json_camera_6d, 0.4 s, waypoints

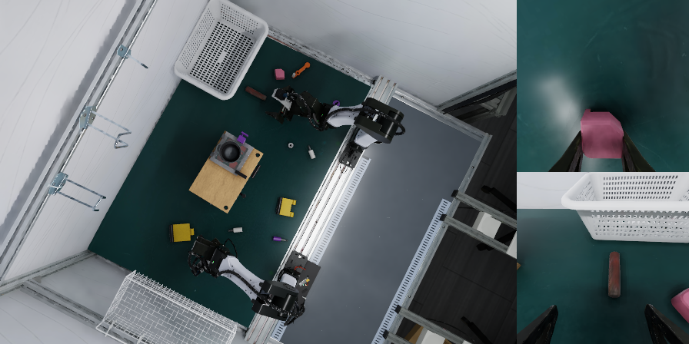R 58 -279 1325, -83 -28 47, 37 -92 11, 92. L -174 326 1341, -22 20 96, -60 -80 3, 39. Camera 1378, 0 -4 -100
{"right": {"position": [0.058, -0.279, 1.325], "rotation": [-0.403, -0.269, -0.875, 0.375, -0.921, 0.110], "gripper": 0.092}, "left": {"position": [-0.174, 0.326, 1.341], "rotation": [-0.771, 0.565, -0.294, -0.598, -0.801, 0.029], "gripper": 0.039}}

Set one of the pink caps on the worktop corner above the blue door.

{"right": {"position": [0.058, -0.279, 1.325], "rotation": [-0.403, -0.269, -0.875, 0.375, -0.921, 0.110], "gripper": 0.092}, "left": {"position": [-0.175, 0.323, 1.317], "rotation": [-0.773, 0.566, -0.286, -0.597, -0.802, 0.027], "gripper": 0.000}}
